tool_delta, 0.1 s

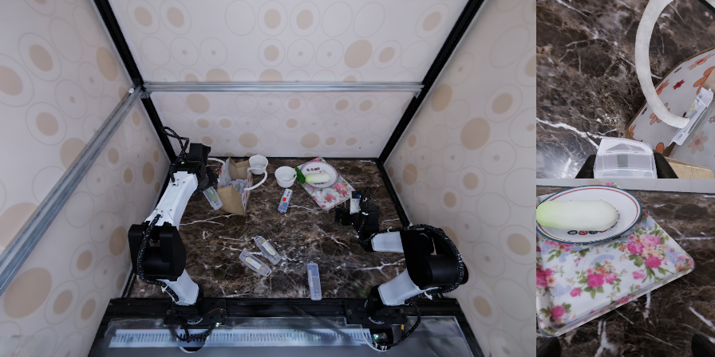R 353 821 520, -5 50 87, 100 -1 7, 95. L -243 691 541, -14 87 47, 82 -17 54, 37. Camera 892, 1 77 64, 100 -1 0

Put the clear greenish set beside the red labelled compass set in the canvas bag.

R500500500 L540565460482524533486
